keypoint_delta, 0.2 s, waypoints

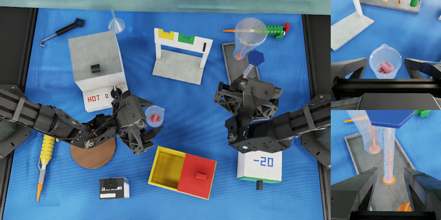R 227 736 297, 25 38 89, 96 1 -27, 28. L -23 774 204, 74 57 36, 43 1 -90, 66. Camera 819, 1 96 27, 100 -1 0

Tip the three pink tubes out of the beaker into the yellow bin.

R500500500496500501505500499 L500503503500502498494502505
